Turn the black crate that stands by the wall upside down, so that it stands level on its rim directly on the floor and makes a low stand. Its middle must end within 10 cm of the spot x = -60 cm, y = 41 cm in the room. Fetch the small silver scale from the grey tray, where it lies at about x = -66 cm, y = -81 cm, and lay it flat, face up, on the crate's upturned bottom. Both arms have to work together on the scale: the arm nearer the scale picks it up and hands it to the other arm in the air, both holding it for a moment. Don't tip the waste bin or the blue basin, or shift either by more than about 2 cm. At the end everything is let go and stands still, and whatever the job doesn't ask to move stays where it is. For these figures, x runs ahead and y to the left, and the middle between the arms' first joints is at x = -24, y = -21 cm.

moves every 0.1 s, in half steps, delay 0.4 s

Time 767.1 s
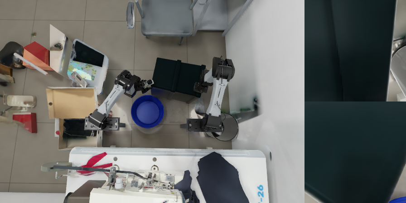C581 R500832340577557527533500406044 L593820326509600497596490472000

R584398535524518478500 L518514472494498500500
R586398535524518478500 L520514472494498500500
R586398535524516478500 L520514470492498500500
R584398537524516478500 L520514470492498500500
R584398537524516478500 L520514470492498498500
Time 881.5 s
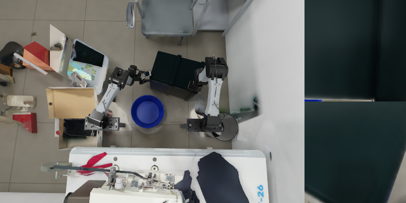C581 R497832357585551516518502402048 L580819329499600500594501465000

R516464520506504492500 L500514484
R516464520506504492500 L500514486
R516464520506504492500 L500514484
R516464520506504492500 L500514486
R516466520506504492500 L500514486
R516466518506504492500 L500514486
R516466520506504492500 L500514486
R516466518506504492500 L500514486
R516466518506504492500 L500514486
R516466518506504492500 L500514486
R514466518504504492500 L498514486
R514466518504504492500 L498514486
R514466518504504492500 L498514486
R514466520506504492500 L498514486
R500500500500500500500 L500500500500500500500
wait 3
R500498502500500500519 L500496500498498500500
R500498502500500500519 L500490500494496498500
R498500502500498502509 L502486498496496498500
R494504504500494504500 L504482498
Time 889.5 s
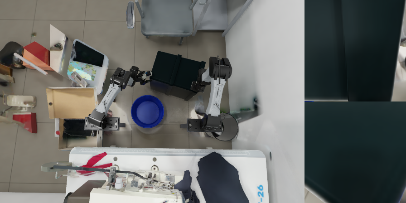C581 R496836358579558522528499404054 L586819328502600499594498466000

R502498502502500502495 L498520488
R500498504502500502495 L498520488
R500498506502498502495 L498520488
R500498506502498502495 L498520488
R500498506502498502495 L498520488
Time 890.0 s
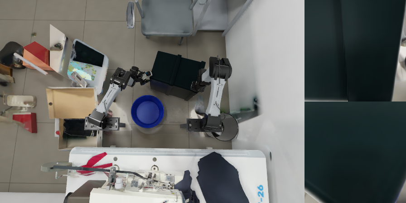C581 R497836357579558522528498404046 L586819328502600498594498466000

R500496506502500500508 L498520488
R500496506 L498520488
R502496506 L498520488
R500496506 L498520488
R502496506 L498520488
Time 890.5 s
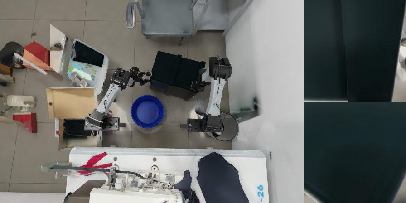C581 R497836357579558521528498404042 L586819328502600498594498466000

R506492504502502498500 L498520488
R510488504502504496500 L498520488
R512488504502504496500 L498520488
R514484506504504494500 L498520488
R518480506504506494500 L498520488
R520478506506506494500 L498520488
R520478506506506494500 L498520488
R520478506504506494500 L498520488
R520478506504506494500 L498520488
R520478506506506494500 L498520488
R520478506506506494500 L498520488
R520478506504506494500 L498520488
R520478506504506494500 L498520488
R518478506504506494500 L498520488
R518478506504506494500 L498520488
R518480506504506494500 L498520488
R518480506504506494500 L498520488
R516480506504506494500 L498520488
R518480506504506494500 L498520488
R518480506504506494500 L498520488
R516480506504506494500 L498520488
R516480506504506494500 L498520488
R516480506504506494500 L498520488
R516480506504506494500 L498520488
R516480506504506494500 L498520488
R516480506504506494500 L498520488
R516480506504506494500 L498520488
R516480506504506494500 L498520488
R516480506504506494500 L498520488
R516480506504506494500 L498520488
R516480506504506494500 L498520488
R516480506504506494500 L498520488
R516480506504506494500 L498520488
R516480506504506494500 L498520488
R516480506504506494500 L498520488
R516480506504506494500 L498520488
R516482506504506494500 L498520488
R516480506504506494500 L498520488
R516480506504506494500 L498520488
R516482506504506494500 L498520488
R516482506504506494500 L498520488
R516480506504506494500 L498520488
R516480506504506494500 L498520488
R516482506504506494500 L498520488
R516482506504506494500 L498520488
R516480506504506494500 L498520488
R536458506508512486500 L500520490
R556436508512520480500 L502520492
R558434506510522478500 L502520492
R572414502512530472500 L498518492
R586392505516536466500 L496516492
R584394505514534468500 L494516494
R578400503512532470500 L492514496
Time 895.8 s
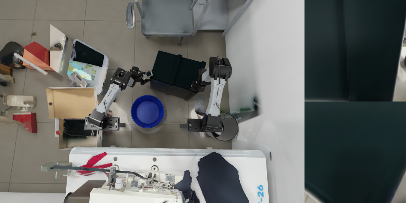C581 R498835358579557523527500404042 L587819328502600498594497466000

R578400501512532472500 L490516496
R580400499512532472500 L490516496
R580400497512532474500 L490516494
R580400497512532476500 L490516494
R582400495512532476500 L492516492500498506500
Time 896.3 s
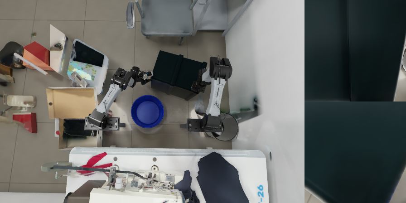C581 R499834358581554523526501403042 L588820327504600497594495466000

R584400495512532476500 L492516492
R584400493512530476500 L494516490500498506500
R584400491512530476500 L494516490500498506500
R584402491512530478500 L494516490500498506500
R582404491510530478500 L494516490500498508500
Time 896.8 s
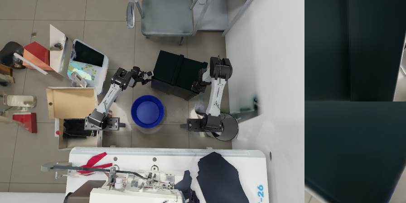C581 R501832357581554523526502403042 L589820327506600496594493466000

R582406491510530478500 L492516490500498510500
R580408489510528480500 L492516492502498510500
R580412489510528480500 L492516492502498510500
R578414487510526482500 L492516490502498510500
R576416487510526482500 L492516490502498510500
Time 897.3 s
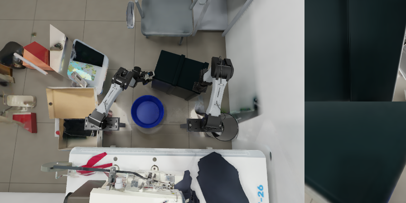C581 R503830357581553523526503403042 L591819326507600496594492466000

R574418485510526482500 L490516490502498510500
R572422484508524482500 L490516490502498510500
R570426484508524484500 L488516490502498510500
R570428484506522486500 L488516492502498512500
R570428482506522486500 L488516490502498512500
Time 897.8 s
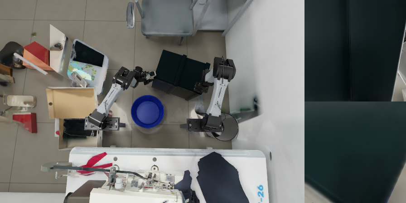C581 R506827356581553524525505403042 L594819326508600495594491466000

R568430482506522486500 L490516490502498512500
R568432482506522486500 L490516490502498510500
R566434482506520486500 L488516490502498510500
R564436480506520488500 L488516490502498510500
R562438480506520488500 L490516490502498512500
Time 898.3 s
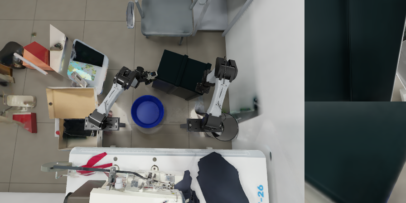C581 R508824355581553524525506403042 L597819325508600495594491466000

R562440480504518488500 L490516488502498512500
R560442480504518488500 L488516488502498512500
R558444480504518490500 L488516488502498510500
R556446480504516490500 L486516488500498510500
R554448480504516490500 L488516488500498510500
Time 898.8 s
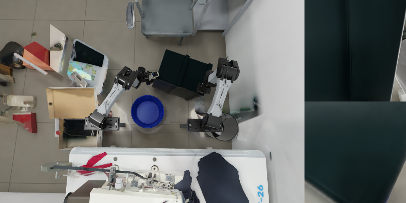C581 R511822355581553525525508403041 L600819324509600495593490466000

R554448478502516492500 L490516488500498510500
R554448478502516492500 L492516486500498510500
R556450478502516492500 L492518486500498510500
R554450478502516492500 L492518486500498510500
R552454478502514492500 L492518486500498510500
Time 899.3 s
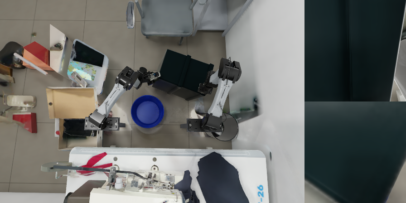C581 R513820354581553526525509404041 L602820324509599496593490466000

R550454478502514492500 L494518486500498510500
R548456478502514494500 L494518484500496510500
R548458478502512494500 L494518486500496510500
R546462478502512494500 L492518486500496510500
R542464478500510496500 L492518486498498510500
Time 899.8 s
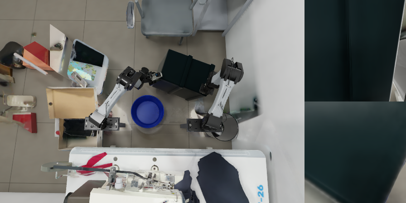C581 R517817353580553526524511404041 L605820323509599496593490465000

R540466478500510496500 L492518486498498508500
R540468478500510496500 L492518486498498508500
R538470478500510498500 L492518486498498510500
R536470478500508498500 L494518484500498510500
R536472478500508498500 L496518484500498510500
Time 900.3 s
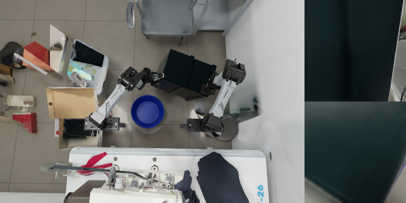C581 R520815352580553527524513404041 L608820322509599496593490466000

R534474478498506498500 L494518484500498510500
R530478478498506500500 L492518484498496508500
R528480478 L492518484498496508500
R526480480 L492518484498498510500
R526482478496504500500 L494518484498498510500
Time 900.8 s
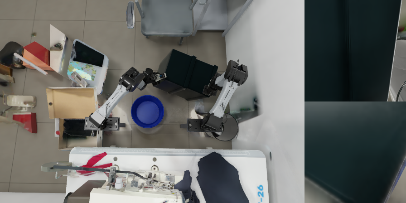C581 R524812351580553528523515404041 L612821321510599496593489465000

R526482478496504502500 L494520484500498510500
R524484478 L494520484500498510500
R522486480496504502500 L492518484500498510500
R520488480 L490518484500496512500
R518490480496504502500 L488518484500496512500
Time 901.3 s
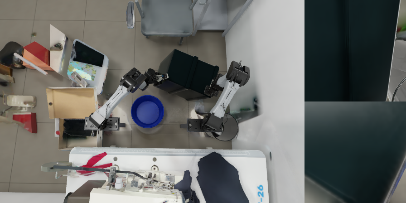C581 R527810349580553528523516404041 L615821320511599496593489466000

R518490480 L488520484500498512500
R516492480496502504500 L488520484500498512500
R516492480496502504500 L488520484500498512500
R514494480496502506500 L488520484500498512500
R512496482494502506500 L486520484500498514500
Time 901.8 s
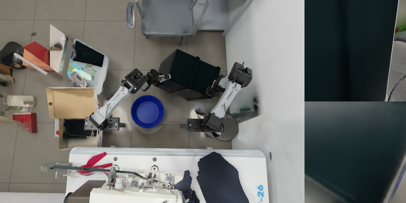C581 R531807348580553529523518404041 L618822319511599496593489466000

R512496482494502506500 L486520484500498514500
R510498482494502504500 L486520484500498514500
R510498482496502504500 L482518484500498514500
R510498482496502504500 L480518484498496514500
R508500482494502504500 L478518484498498514500
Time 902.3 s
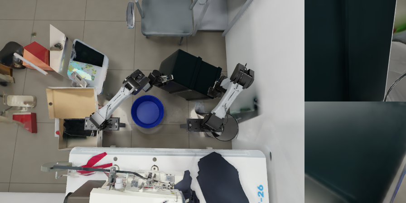C581 R535805347579553530522520405041 L622823318511599496593489466000

R508500484494502504500 L478518484498498514500
R504502484494502504500 L474516484500498514500
R500504486494502504500 L470516486500498514500
R498506486492502504500 L468516486498498514500
R498506486492502504500 L468516486498498514500
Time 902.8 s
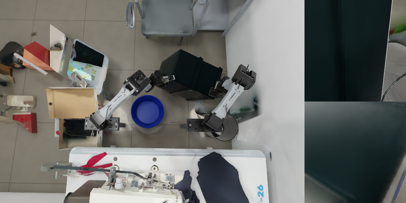C581 R537804346579554531523522405041 L624824317510599497593489466000

R498506486492502504500 L468516486498498512500
R498506486494502502500 L468514486500498512500
R498506488 L468514486498500512500
R498508488 L468514486498500514500
R498508488 L468514486498500514500
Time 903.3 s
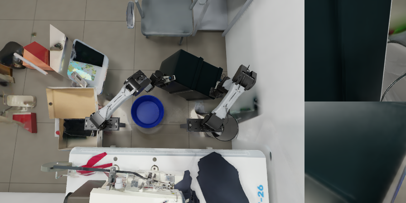C581 R538804346578554531523521405041 L625824317510599497594490466000

R498508490 L468514486500500512500
R498508490 L466514486500500512500
R498508490 L466514486498500514500
R498508492 L466514486498500514500
R498508490 L468514486500500512500
R498506492 L468514486500500512500
R498506492 L466514486498500514500
R498506492 L466514486498500514500
R498506492 L468514486500500512500
R498506494 L468514486500500512500
R500506494 L466514486498500514500
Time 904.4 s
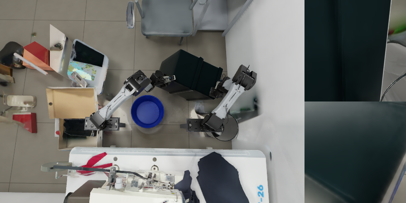C581 R538803345578555530523520405041 L625824317510599497594490466000

R500506494 L466514486498500514500
R500506496 L466514486500500512500
R500506496 L468514486500500512500
R500506496 L466514484498500514500
R500506494 L466514486498500514500
R500506496 L466514486500500512500
R500506496 L466514486500500512500
R500506496 L466514484498500514500
R502504496 L470516486498500512500
R504502496 L474516488498500512500
R508500494 L476518488498498512500
R510498494500502502500 L480518490498498512500
R516494494 L482520488500498512500
R520492494504500502500 L484520488500498512500
R522490496 L484522488498498512500
R522492498 L484522488498498512500
R522492502506498502500 L484522490500498512500
R522492506506496502500 L482522490500498514500
R522492506506496502500 L480522490500498514500
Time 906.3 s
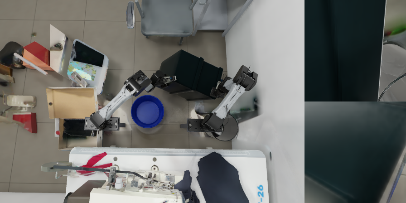C581 R540802344578555528521520404041 L628825317511599497594489467000

R522492508506494502500 L478522488500498514500
R520492508506494502500 L476522488500498516500
R520492508506494502500 L474522486500496516500
R520494508506494502500 L474522486502496516500
R520494508506494502500 L474522486502496516500
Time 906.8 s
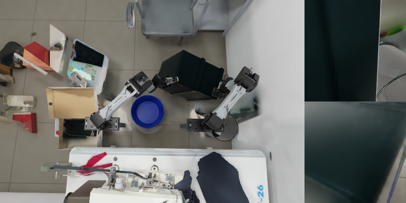C581 R543800342579555528519521404041 L632826317512599496593488466000

R522494508506494502500 L472522486502498516500
R522494508506494504500 L470522488502498516500
R520494508506494504500 L470522488502498516500
R520494508506494504500 L470522486502498518500
R520496508506494502500 L470522486500498518500
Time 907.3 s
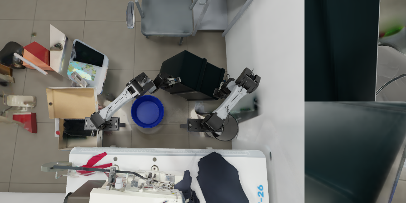C581 R547799340579555528518523404041 L635827316512599496593488467000

R520496508506494502500 L470522488500496518500
R518496508506494502500 L470522490502496518500
R518498510506494504500 L470520488502498518500
R516498510506492504500 L470520488502498518500
R516498510506492504500 L468520488502498518500
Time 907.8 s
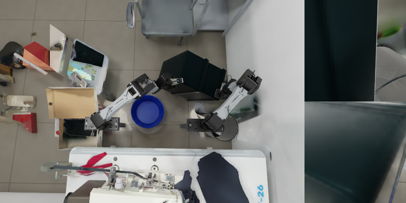C581 R551797339579555528517524404041 L638829315512599496593487466000

R516498510506492504500 L468520488502496518500
R516498510506492504500 L468520488502496518500
R516498510506492502500 L468520488502496518500
R516500510506494502500 L466520488502498518500
R512502512504494502500 L464518490502498518500
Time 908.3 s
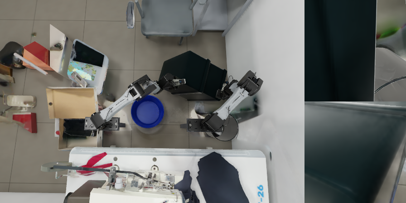C581 R554796338579555528516525405041 L640830315512599497593488466000

R512502512504492502500 L462518490502498518500
R510502514506492502500 L462518488502498518500
R508502514506492502500 L462518488500498518500
R508504514506492502500 L460516490500498518500
R504504516506492502500 L458516490502498518500
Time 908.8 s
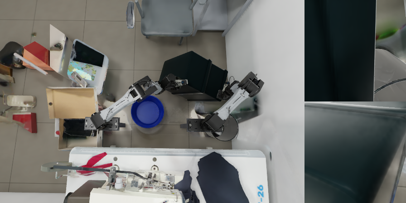C581 R558795337578555528516526405041 L643831314512599497593488466000

R502506516504492502500 L456514490502498518500
R500506518504492502500 L456514490500498518500
R500506518504492502500 L454514490500498518500
R500506518504492502500 L456514490500498518500
R500506518504492502500 L456514490502498516500
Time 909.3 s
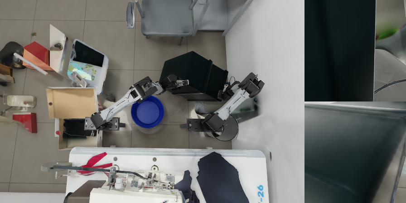C581 R559794336578556528515527405041 L644832314511599497593489466000

R498506518504492502500 L458514490502498516500
R498506518504492502500 L458512490500498514500
R496506518504492502500 L458514490500498514500
R496506518504492502500 L458512490500498514500
R496506518504492502500 L458512490500498514500
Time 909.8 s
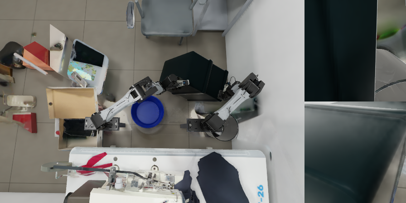C581 R560794336578556528515527405041 L644832313510599497594490466000

R496506518504492502500 L458514490500498514500
R496506518504492502500 L458514490500498514500
R496506518504492502500 L458512490500498514500
R496508518504492502500 L458512490500498514500
R500500500500500500500 L500500500500500500500
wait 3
R502500500 L496504500500498502500
L494506500500496504500
R506498498 L492510500498494506500
R510498498 L492512498500492508500
R514496496 L490516498500492508500
R516496498502500502500 L488520498500490510500
R516496500 L488520498500492510500
R516498502 L488518498502494510500
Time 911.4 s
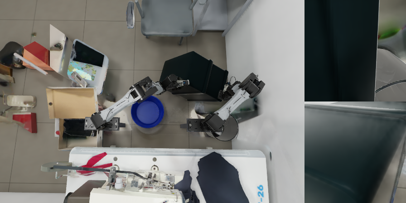C581 R560794336578556528515527405041 L644832313509600497594491468000

R516498504 L486518498502496510500
R514500506504496502500 L484518496502496510500
R514500508506496502500 L484518496502496510500
R514502508506496500500 L482516496502496510500
R512502512506494500500 L482516496502496512500
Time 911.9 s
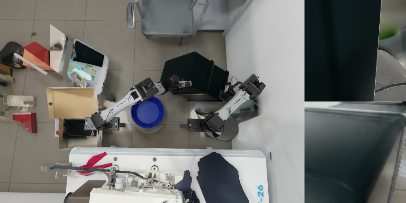C581 R564793334579556526512526404041 L647834313508600496595492470000

R512504514506494502500 L482516496502496512500
R512506514506494502500 L482518496502496512500
R512506516506494500500 L482518496502496510500
R510508518508492500500 L482516496502496510500
R508512522508492502500 L480516496502496512500
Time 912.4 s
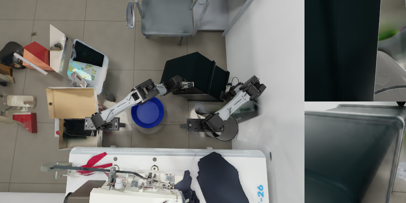C581 R567792332579557525511527404041 L650835312507600497595492470000

R506516524508490502500 L480516496502496512500
R504516526508490502500 L480516496502496512500
R504516526508490502500 L480516496502496512500
R502518526508490504500 L480518496502496512500
R504518526508490504500 L480518496502496512500
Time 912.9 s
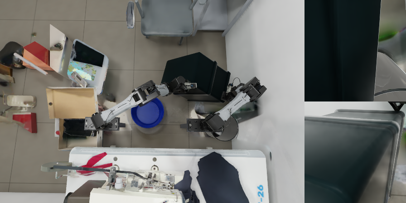C581 R572789329579557523508527404041 L652837312506600497595494470000

R504518526508490504500 L480518496502496510500
R502520528508488504500 L480518494502496510500
R500522528508488502500 L480518494502496512500
R498522528508488502500 L478516496500498512500
R496524530508488504500 L476516496500498512500
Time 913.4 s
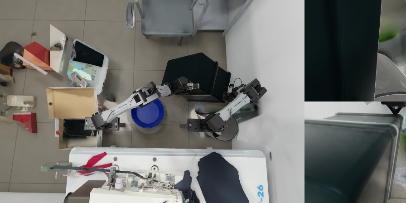C581 R576788328579557523507528404041 L654838311504600498595496470000

R492524532508488504500 L474514496500498510500
R490524532508488504500 L474514496502496510500
R488526534508488504500 L472512496500496510500
R486526534506488504500 L470512496500496510500
R484526534506488504500 L470512498500498510500
